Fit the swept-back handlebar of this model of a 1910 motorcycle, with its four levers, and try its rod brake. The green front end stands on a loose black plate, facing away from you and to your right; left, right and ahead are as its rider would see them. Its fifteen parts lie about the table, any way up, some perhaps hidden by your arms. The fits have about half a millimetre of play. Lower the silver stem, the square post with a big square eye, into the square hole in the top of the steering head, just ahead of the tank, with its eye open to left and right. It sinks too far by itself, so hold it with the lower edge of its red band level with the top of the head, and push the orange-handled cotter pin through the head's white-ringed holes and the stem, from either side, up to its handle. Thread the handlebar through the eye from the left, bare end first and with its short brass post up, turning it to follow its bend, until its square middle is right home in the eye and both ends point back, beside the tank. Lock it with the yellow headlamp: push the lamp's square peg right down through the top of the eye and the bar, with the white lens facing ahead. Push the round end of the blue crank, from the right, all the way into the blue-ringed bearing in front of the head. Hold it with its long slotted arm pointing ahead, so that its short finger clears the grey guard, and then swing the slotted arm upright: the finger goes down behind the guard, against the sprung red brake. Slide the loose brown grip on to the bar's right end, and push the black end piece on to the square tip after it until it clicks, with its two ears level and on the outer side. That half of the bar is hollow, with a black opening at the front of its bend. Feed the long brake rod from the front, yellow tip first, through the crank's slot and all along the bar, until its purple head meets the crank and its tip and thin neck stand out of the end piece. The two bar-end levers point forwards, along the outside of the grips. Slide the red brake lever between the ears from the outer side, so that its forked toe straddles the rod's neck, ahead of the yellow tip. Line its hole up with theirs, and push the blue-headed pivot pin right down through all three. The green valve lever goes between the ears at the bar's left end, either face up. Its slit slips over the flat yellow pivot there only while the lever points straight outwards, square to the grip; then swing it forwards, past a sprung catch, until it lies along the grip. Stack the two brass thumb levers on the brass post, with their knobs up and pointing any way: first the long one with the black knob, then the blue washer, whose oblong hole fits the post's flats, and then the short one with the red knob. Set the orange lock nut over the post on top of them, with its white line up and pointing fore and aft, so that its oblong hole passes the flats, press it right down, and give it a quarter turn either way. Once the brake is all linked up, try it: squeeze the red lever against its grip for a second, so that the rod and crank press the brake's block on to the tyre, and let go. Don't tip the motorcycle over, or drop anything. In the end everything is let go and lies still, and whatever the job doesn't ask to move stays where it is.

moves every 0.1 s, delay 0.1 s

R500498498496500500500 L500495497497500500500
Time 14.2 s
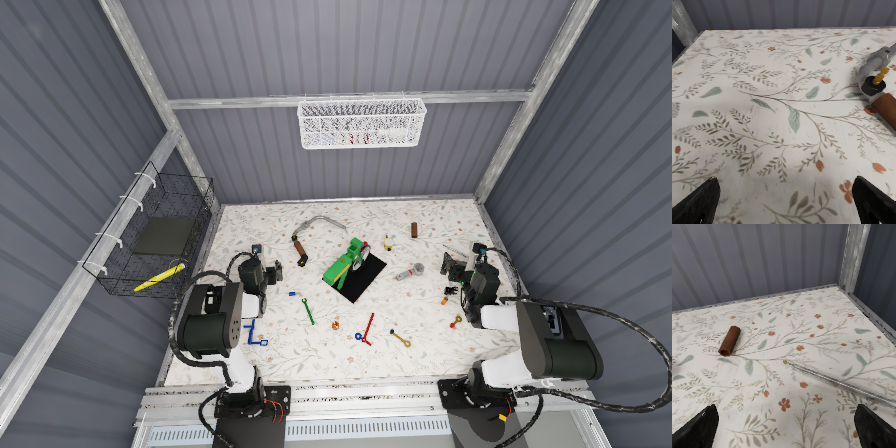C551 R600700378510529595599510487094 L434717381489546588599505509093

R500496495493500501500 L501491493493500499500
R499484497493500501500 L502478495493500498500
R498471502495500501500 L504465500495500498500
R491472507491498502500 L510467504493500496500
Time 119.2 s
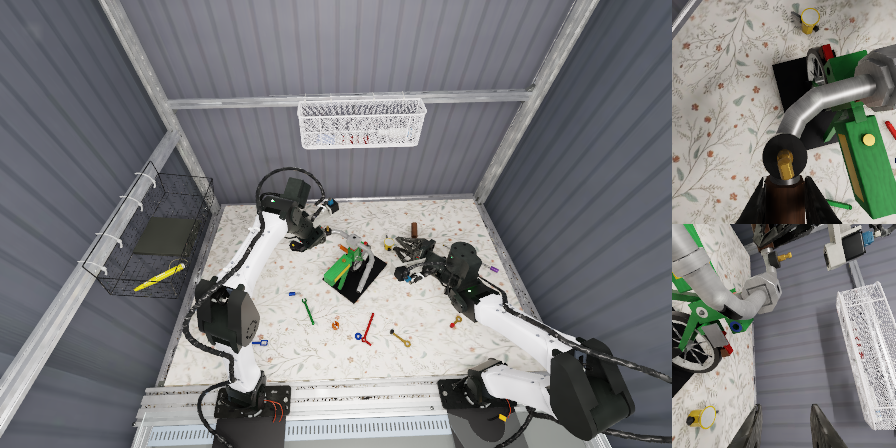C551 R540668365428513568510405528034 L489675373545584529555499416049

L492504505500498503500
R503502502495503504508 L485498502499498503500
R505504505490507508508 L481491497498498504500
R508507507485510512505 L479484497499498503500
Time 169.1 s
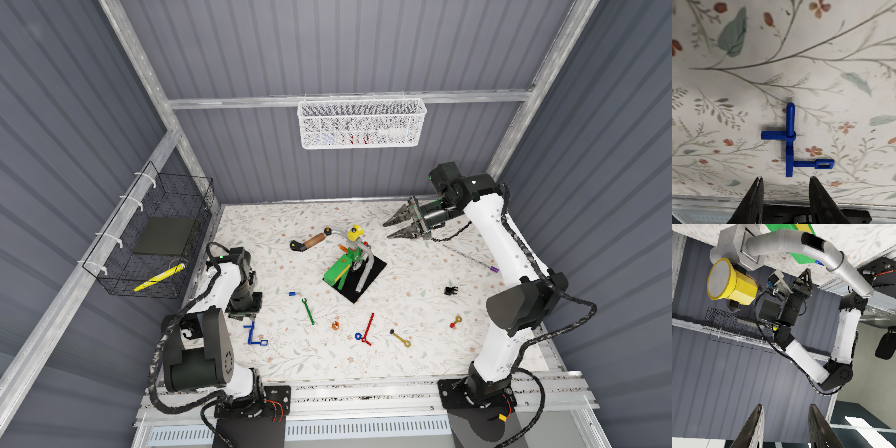C551 R530643359409540486525524406032 L432712327495599488600505499033

L501505482491500500500
L501504482491499500500
L501504482491499500500
L501503483491500500500
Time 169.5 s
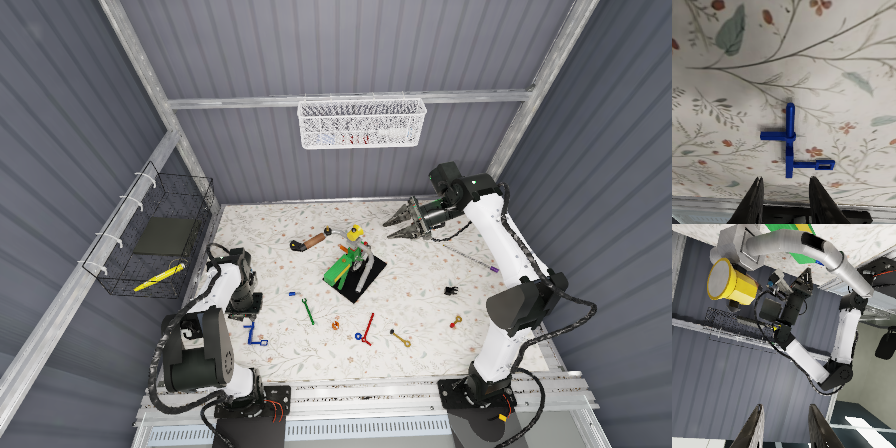C551 R530643359409540486525524406032 L432713326495599487600505499033

L501502487493500500500
L500501491495500500500
L500500495
L500500498
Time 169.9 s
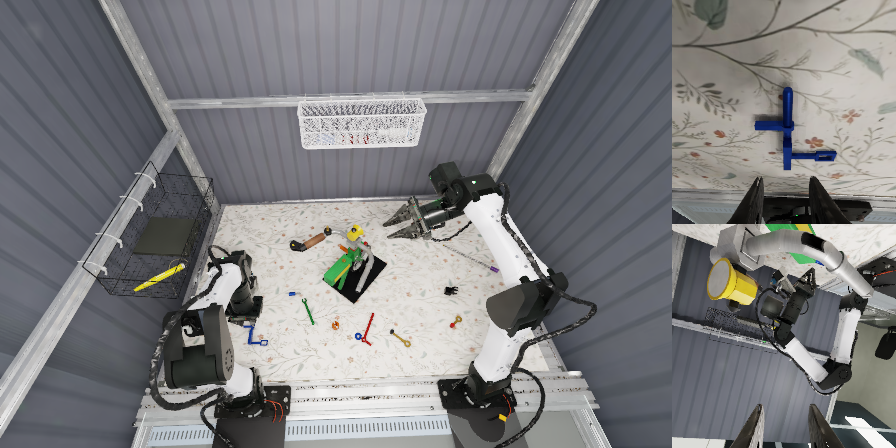C551 R530643359409540486525524406032 L432714322496598481600504499033

hold
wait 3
L499506502502500500500
L499513502503500499500
L499518500
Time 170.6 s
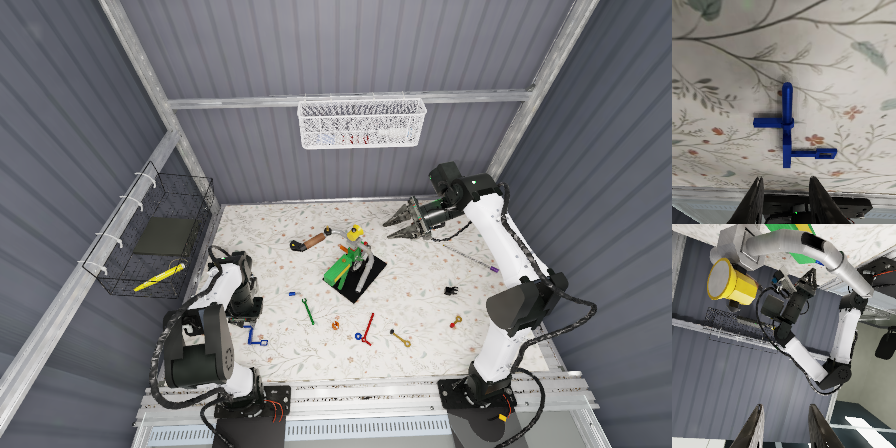C551 R530643359409540486525524406032 L433715321496598480600504499033

L499519501503500499500
L499514504503500499500
L499512506503500499500
L499511506504500499500
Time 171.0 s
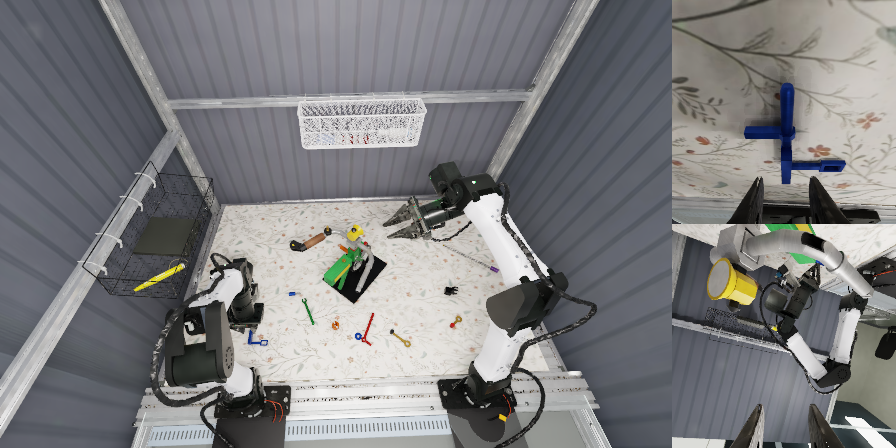C551 R530643359409540486525524406032 L432720320497598479600503500033

L499511504503500499500
L499510502
L499510503
L499508504
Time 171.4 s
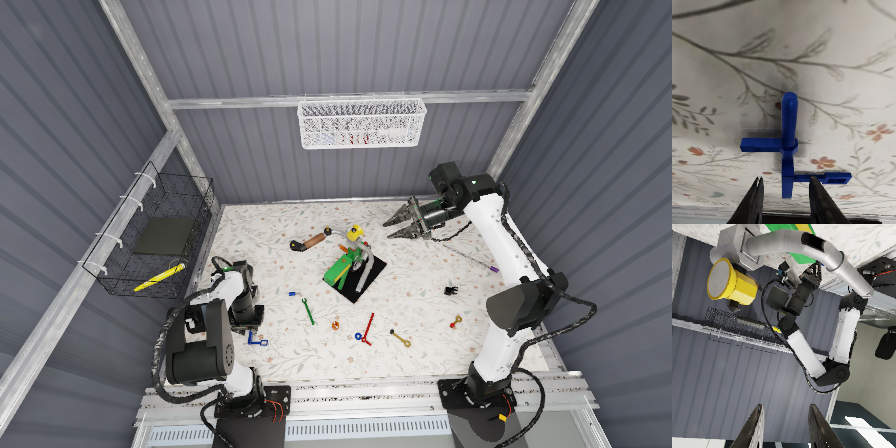C551 R530643359409540486525524406032 L432723319497598479600503500033

L500507503
L500506503
L500505503
L500503504
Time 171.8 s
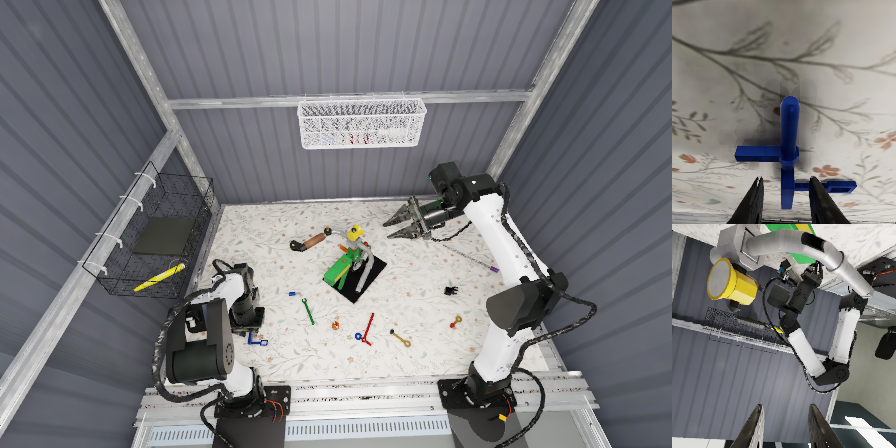C551 R530643359409540486525524406032 L432724318497598479600503500033

L499501505
L499501505
L500501504
L500501504
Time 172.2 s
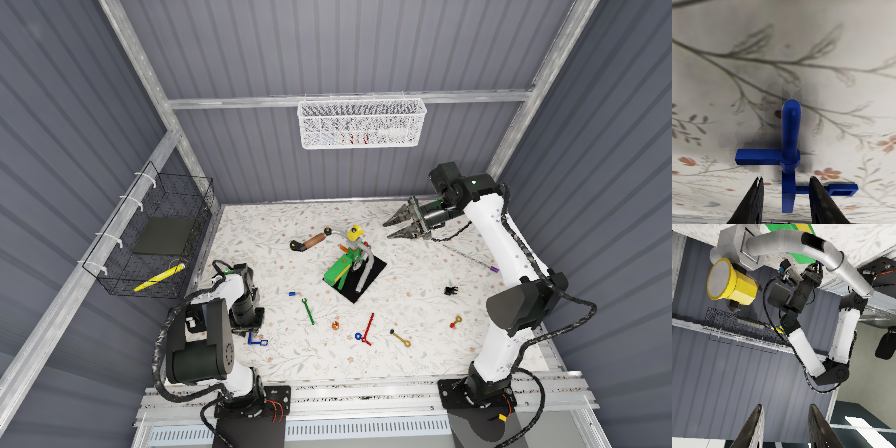C551 R530643359409540486525524406032 L432725319497598480600503500033

L500501503
hold
hold
hold
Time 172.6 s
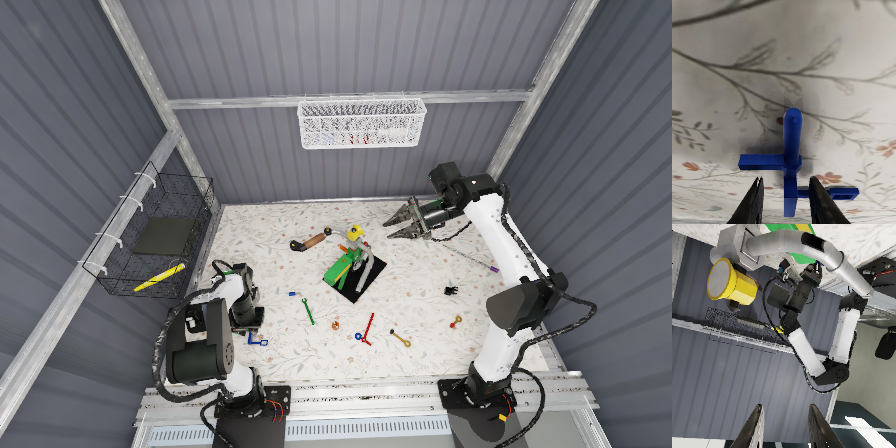C551 R530643359409540486525524406032 L432725320497598481600503499033

hold
hold
L501500499499500499467
L500500499499500500467
L500500499499500500488
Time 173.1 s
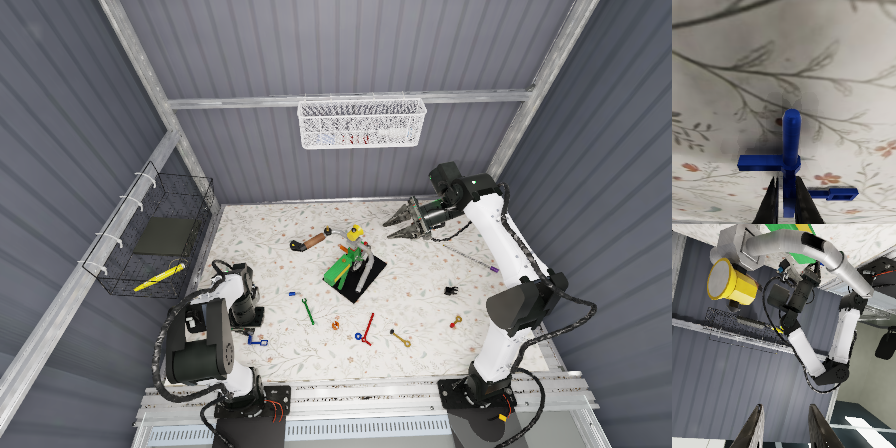C551 R530643359409540486525524406032 L432725320497598481600503500007

L500500499499500500494
L500500499499500500494
L500500499499500500493
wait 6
R498505503508500498505 L501491498499499500493
R497509507515499496505 L502482496498498500493
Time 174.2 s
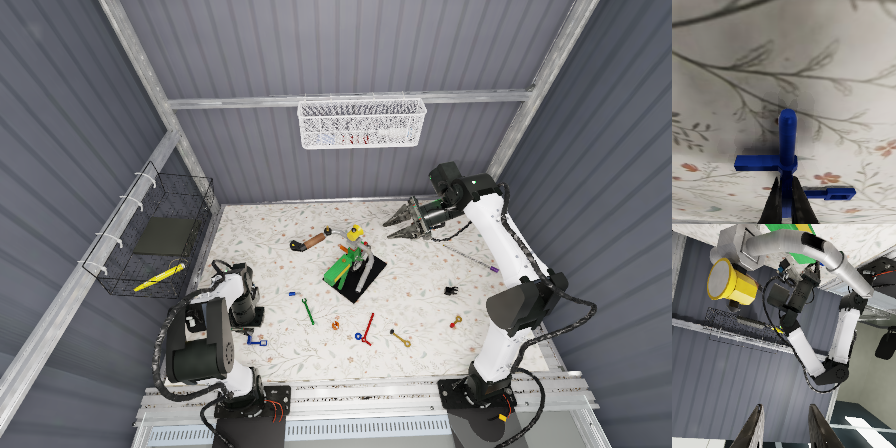C551 R530643360410540486525525406034 L432725319497598481600503500008

R495512508521499494500 L504472504502495500493
R494512508525499494500 L505466514507492501493
R492510505528498493500 L510463523513489500493
R490508506531498493500 L514462527515487500493
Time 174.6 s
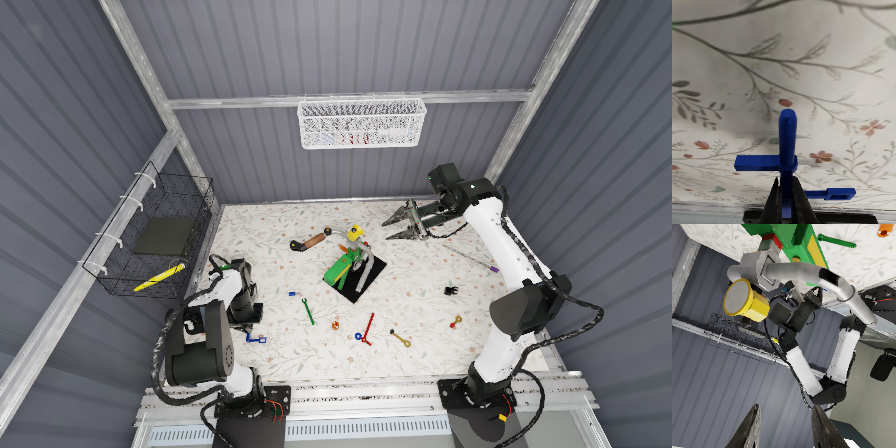C551 R530647361412548494527539412036 L433717322498598483600503504008

R491506509531498494500 L518462528517486498493
R492506510530499495500 L520460529518485497493
R493504511525499496500 L517464525516486497493
R493502511525500496500 L518462524516486496493
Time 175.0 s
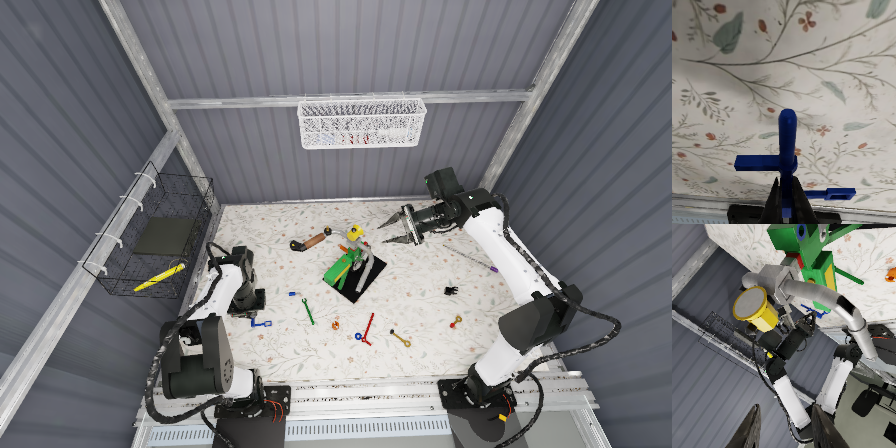C551 R528650362415553504532556424036 L437708330500600497599501516008

R492499511526500497500 L520460524517487495493
R493499509524500497500 L520460523517488495493
R493496509525500498500 L521456522518488493493
R493494510526501498500 L522454521518487492493
